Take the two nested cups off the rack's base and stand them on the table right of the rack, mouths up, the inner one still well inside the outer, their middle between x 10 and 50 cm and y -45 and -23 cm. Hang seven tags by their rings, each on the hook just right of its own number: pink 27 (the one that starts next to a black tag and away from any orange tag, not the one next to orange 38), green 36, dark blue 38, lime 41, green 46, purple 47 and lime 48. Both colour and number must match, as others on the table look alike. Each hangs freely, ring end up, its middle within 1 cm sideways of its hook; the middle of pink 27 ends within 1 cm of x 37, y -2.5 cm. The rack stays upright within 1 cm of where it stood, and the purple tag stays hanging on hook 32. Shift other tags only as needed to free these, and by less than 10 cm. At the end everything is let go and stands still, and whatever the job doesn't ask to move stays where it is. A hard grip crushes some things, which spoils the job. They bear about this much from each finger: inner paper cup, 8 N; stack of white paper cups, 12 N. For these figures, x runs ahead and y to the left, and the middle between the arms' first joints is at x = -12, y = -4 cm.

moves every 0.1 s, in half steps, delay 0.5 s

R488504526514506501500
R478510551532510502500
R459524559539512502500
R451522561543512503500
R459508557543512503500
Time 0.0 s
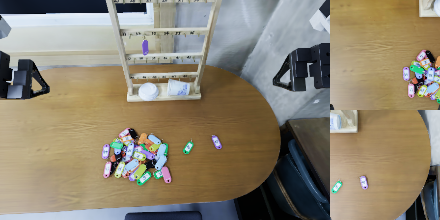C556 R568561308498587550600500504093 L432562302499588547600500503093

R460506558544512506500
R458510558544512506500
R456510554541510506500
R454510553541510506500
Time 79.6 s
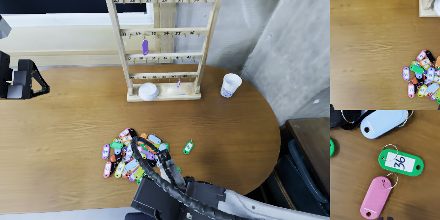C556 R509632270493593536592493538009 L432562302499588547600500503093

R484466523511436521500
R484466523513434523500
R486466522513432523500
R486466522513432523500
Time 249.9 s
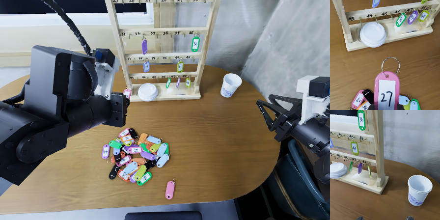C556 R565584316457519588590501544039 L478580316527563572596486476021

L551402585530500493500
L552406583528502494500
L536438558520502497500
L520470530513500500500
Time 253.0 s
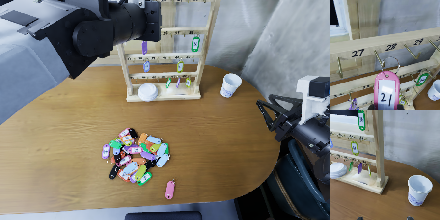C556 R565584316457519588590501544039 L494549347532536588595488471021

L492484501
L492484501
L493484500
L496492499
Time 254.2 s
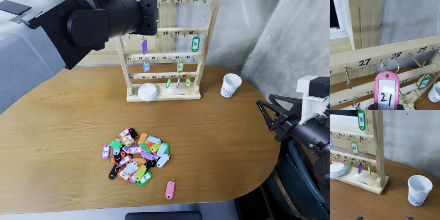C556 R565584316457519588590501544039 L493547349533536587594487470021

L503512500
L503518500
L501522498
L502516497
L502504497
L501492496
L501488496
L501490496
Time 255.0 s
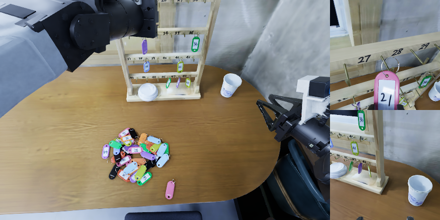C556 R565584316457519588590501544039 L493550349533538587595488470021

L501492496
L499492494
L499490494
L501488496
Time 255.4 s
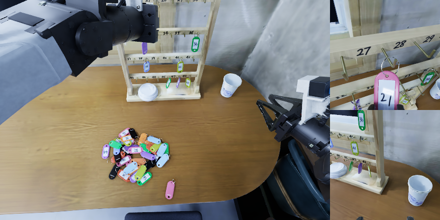C556 R565584316457519588590501544039 L493552349533538587595488470021

L501492498
hold
hold
hold
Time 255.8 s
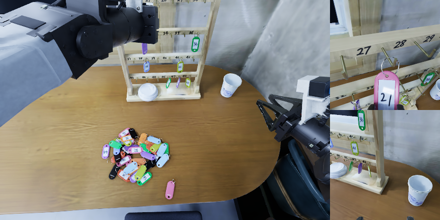C556 R565584316457519588590501544039 L493552349533537587594487470021

hold
hold
hold
L502502501
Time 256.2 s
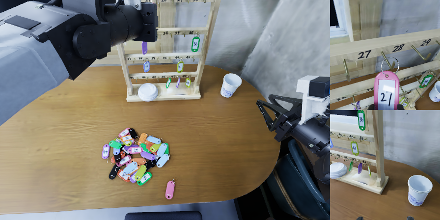C556 R565584316457519588590501544039 L493550348533535588594487470021

L502498501501500498500
L503498502505500496500
L502500504506500495500
L502502504509500495500
L502500501510500493500
L503492500512500491500
L503486500513502493500
L502484501513502493500
L503486500513502493500
L504490501512502491500
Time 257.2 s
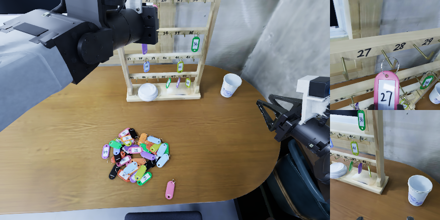C556 R565584316457519588590501544039 L493552349533534588594486470021

L506490499512502491500
L503490500512502491500
L504490498513502493500
L503488500513502493500
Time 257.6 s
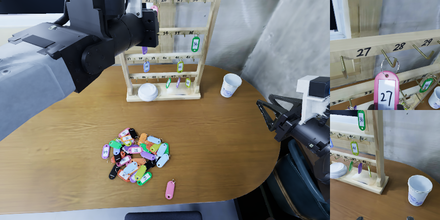C556 R565584316457519588590501544039 L494552350534528590594485469021

L503486500513502493500
L503486500513502493500
L504488498512500491500
L504488498512500491500
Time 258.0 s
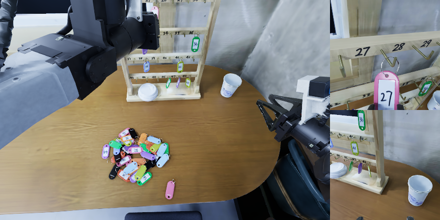C556 R565584316457519588590501544039 L494553350535525590593483468021

L501488498512500491500
L498488499513500493500
L500490500513500493500
L500488500513500493500
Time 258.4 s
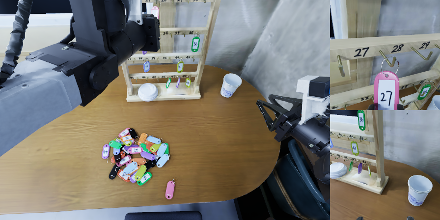C556 R565584316457519588590501544039 L495553350536520591593482467021

L500488500512500491500
L500488500512500491500
L500492500510500493500
L502496501510500493500
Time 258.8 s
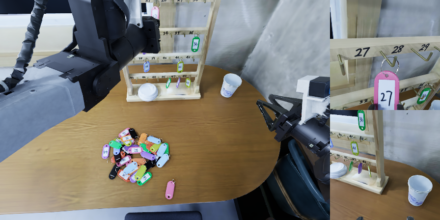C556 R565584316457519588590501544039 L495554351536515592592481467021

L502498501510502493500
L502500501510502493500
L503500502509502495500
L505502504509502495500
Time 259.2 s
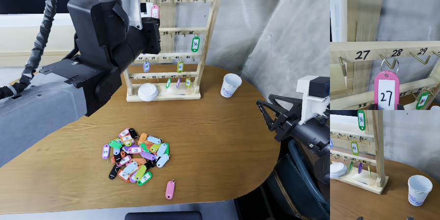C556 R565584316457519588590501544039 L495553351537508593592479466021

L506506505509502495500
L506514505506502495500
L507520508
L505524509
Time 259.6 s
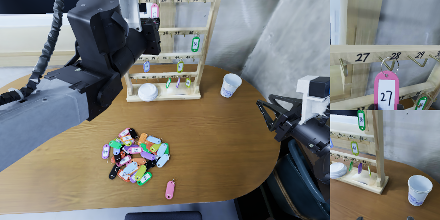C556 R565584316457519588590501544039 L495552351537503593591478464021

L505526509
L507528508
L507528508
L507530508
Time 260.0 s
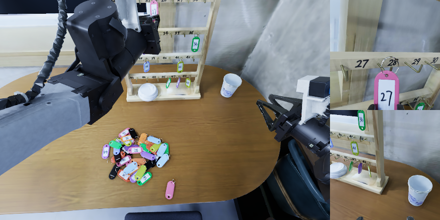C556 R565584316457519588590501544039 L495550350537497593590477463021

L507528508
L505518504
L502504501
hold
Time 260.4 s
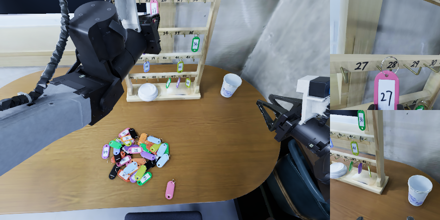C556 R565584316457519588590501544039 L495550351537495593590476463021

hold
hold
L498498499501500498515
L498498499501498498515
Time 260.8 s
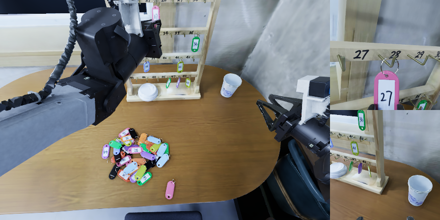C556 R565584316457519588590501544039 L496554352538498593590476463021

L498498486501498498514
L498500473500498500505
L485496448504498505500
L476480423510496507500
L475466425515496507500
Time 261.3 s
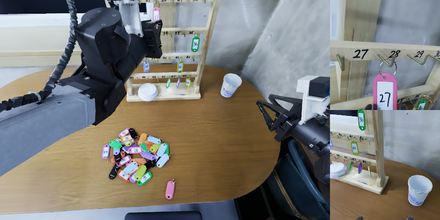C556 R565584316457519588590501544039 L496554352538498592590476463030

L462470428517492513500
L452490438520490520500
L445504440516488525500
L456496456515490519500
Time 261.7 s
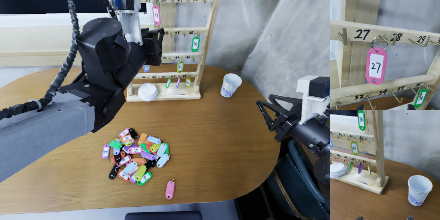C556 R565584316457519588590501544039 L494558346538500592590477463039

L460488464516490515500
L460490469513490513500
L459496471510490510500
L464492475508490509500
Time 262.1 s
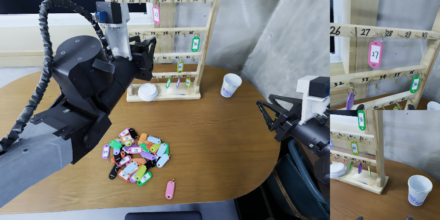C556 R565584316457519588590501544039 L490557336537497593591484463039

L469492478510490507500
L473494482507492508500
L474496485505492506500
L474494485506492505500
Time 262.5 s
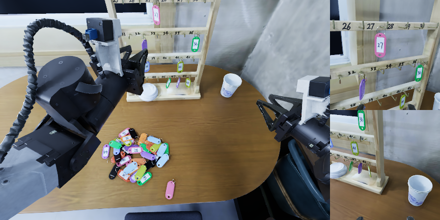C556 R565584316457519588590501544039 L485558329536494593593493464039

L474496485506492505500
L475498486504494505500
L479494491505494504500
L484490495505494504500
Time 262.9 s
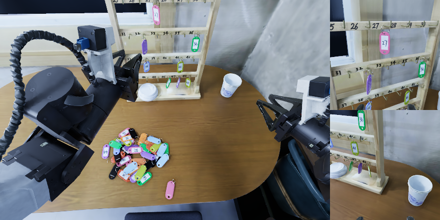C556 R565584316457519588590501544039 L483559326534493594594496465039

L488496496502496504500
L490496497
L490496497
L490494497
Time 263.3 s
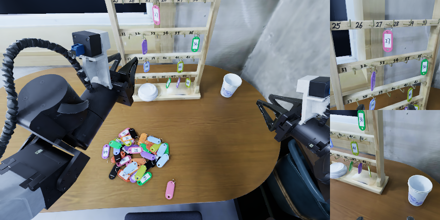C556 R565584316457519588590501544039 L480559324533492594594498467039

L491496498
L493500500
L496504502
L499506502
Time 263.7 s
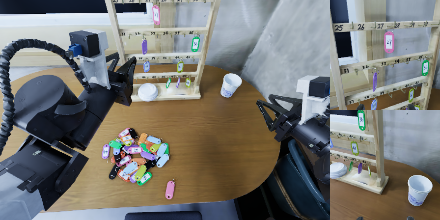C556 R565584316457519588590501544039 L480559324533492594594498467039

hold
hold
hold
hold
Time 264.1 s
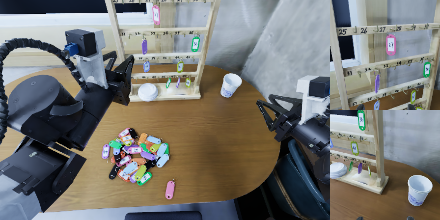C556 R565584316457519588590501544039 L479558323532491594595500468039

L513492525504502498500
L528482552507506498500
L537472569509508495500
L540458576512508494500
L538446575516508492500
L538448575515510494500
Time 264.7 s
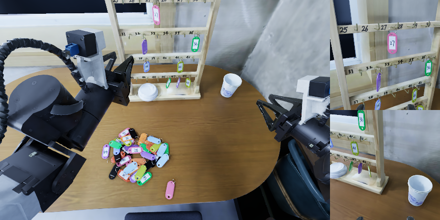C556 R565584316457519588590501544039 L479558324532492594595500468039

L539458578512510494495
L538466575511510496495
L538468572509508495500
L528472549509508495500
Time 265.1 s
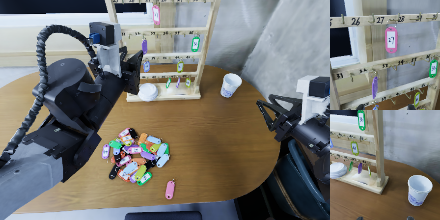C556 R565584316457519588590501544039 L484560336533494594594500467039

L523474543508506496500
L519476537508504496500
L516476535506502495500
L517484531505504496500
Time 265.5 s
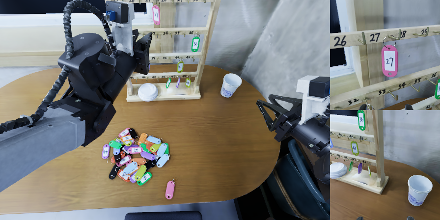C556 R565584316457519588590501544039 L489558347535492593593500464035

L518486526505504496500
L520486526505504496500
L517488521505504496500
L517486518505504496500
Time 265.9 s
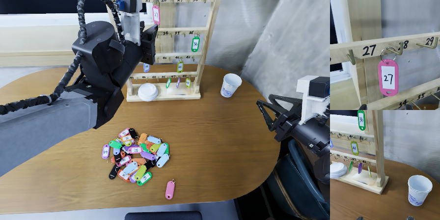C556 R565584316457519588590501544039 L492557355537491593593500463035

L518484519505504496500
L519482522505504496500
L520486523505504496500
L517492518502504497500
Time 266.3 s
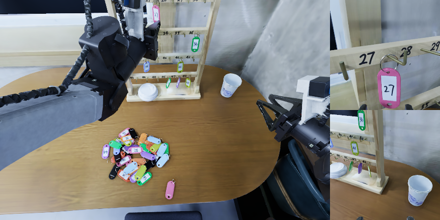C556 R565584316457519588590501544039 L494557358537491593593500463035

L516494512
L514492508
L512492507502504497500
L512492507
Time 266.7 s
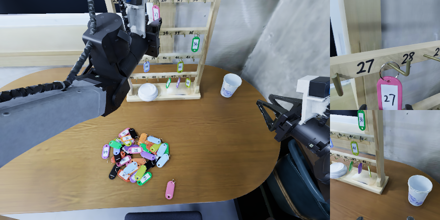C556 R565584316457519588590501544039 L495556360536490593593500463035

L511496506
L509496502
L506496499
L503494500
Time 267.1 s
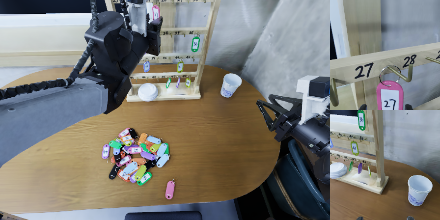C556 R565584316457519588590501544039 L495555361536489593593500463035

L500494500
L500494500
hold
hold
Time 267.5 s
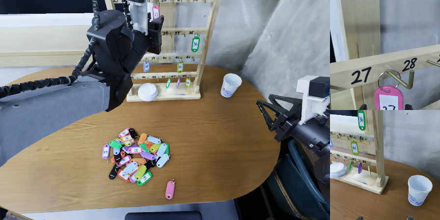C556 R565584316457519588590501544039 L496556362537489592593500463035

hold
hold
L500500500500500500495
L500500500500500500495
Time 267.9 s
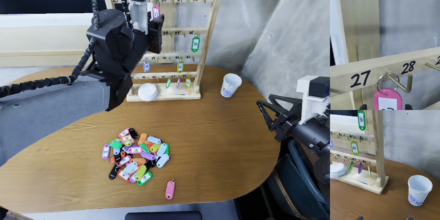C556 R565584316457519588590501544039 L496555362538488592593499462035

L500500500500500500492
L500500500500500500492
L500500500500500500492
L500500500500500500492
L500502500500500500492
L500502500500500500492
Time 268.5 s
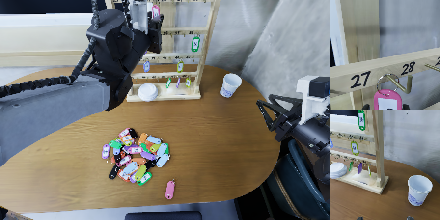C556 R565584316457519588590501544039 L496555362538488592593499462028

L500500500500500500495
L500502500500500500495
L501496498500500500506
L502492497
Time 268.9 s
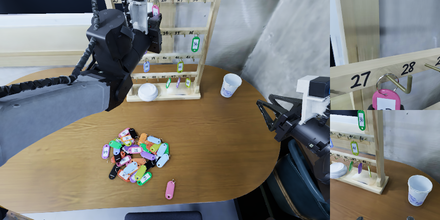C556 R565584316457519588590501544039 L496555362538488592593499462021

L501492498
L501494498
L502496497
hold
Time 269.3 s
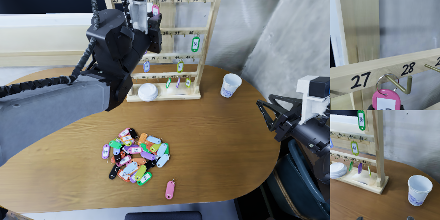C556 R565584316457519588590501544039 L496555362538488592593499462021

hold
hold
hold
L500498493
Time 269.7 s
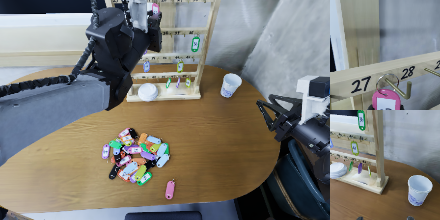C556 R565584316457519588590501544039 L496554362537487592593499462021

L500498490
L498496486
L498496483
L497496480
L496498476
L494498478
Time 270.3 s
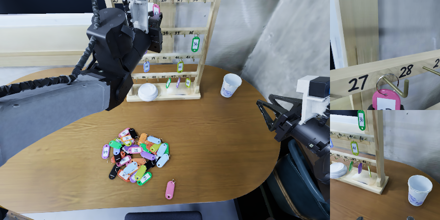C556 R565584316457519588590501544039 L497554362538488592592499462021

L492498484
L491498488
L491500488
L491500488
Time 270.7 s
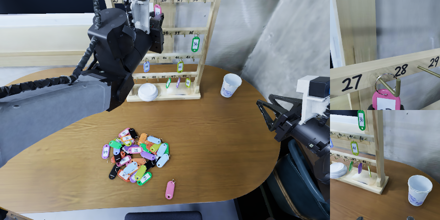C556 R565584316457519588590501544039 L497554361539488591592499461021

L491500488
L493498490
L495496494
L497498498
hold
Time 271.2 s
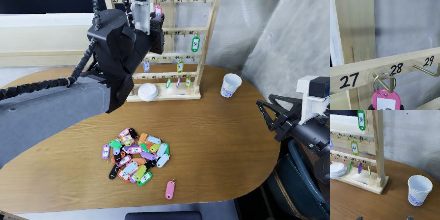C556 R565584316457519588590501544039 L497554360539488591592499461021

hold
hold
hold
hold
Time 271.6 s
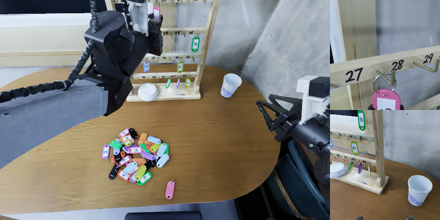C556 R565584316457519588590501544039 L497554359538488592592499462021

L500498500500500500515
L500498500500500500515
L497498488502498501514
L493498477502498501505
L486498449
L481496430502498501500
L482494435
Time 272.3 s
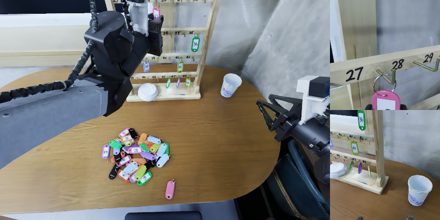C556 R565584316457519588590501544039 L496554359538489592592499462035

L470498441500496500500
L459514448496494502500
L451530449493492502500
L463524466495494504500
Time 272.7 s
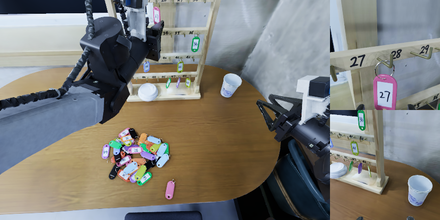C556 R565584316457519588590501544039 L495556354537490592593499462039

L464522475495494504500
L466522482493494502500
L467526480492494504500
L472520484495494504500
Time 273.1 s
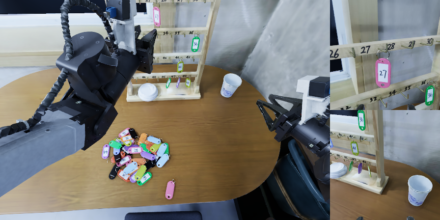C556 R565584316457519588590501544039 L490555340536488592593499463039

L477520487495496504500
L478522493492496504500
L479522494492496504500
L482520494492496504500
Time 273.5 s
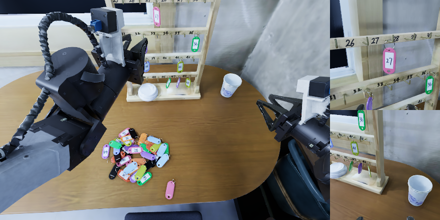C556 R565584316457519588590501544039 L485556335534488593594499465039

L485522493492496504500
L485522496492496504500
L486522502493496502500
L488522506493498502500
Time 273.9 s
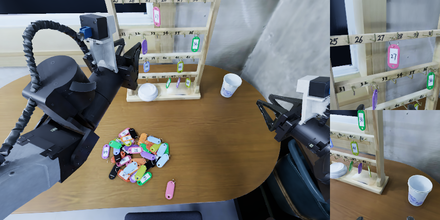C556 R565584316457519588590501544039 L482556332533488594594499467039

L491522508493498502500
L494518508495498504500
L495516506495498504500
L497516508495498504500
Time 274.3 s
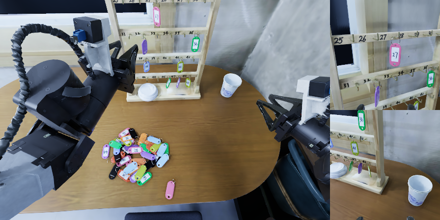C556 R565584316457519588590501544039 L481556330532488594594499467039

L497516508495498504500
L498514506
L499514504
L500510503
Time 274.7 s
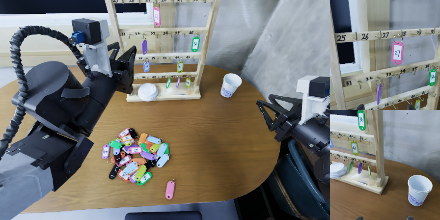C556 R565584316457519588590501544039 L480556330532489594595499468039

L500508503
L500506503
hold
hold
hold
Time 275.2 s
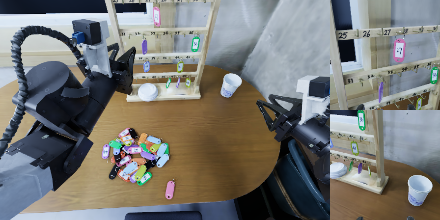C556 R565584316457519588590501544039 L480558330531490594595500469039

hold
hold
hold
hold
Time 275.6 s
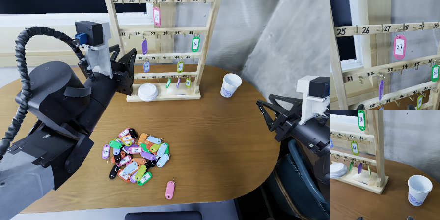C556 R565584316457519588590501544039 L480559331531491595595500469039

hold
hold
hold
hold
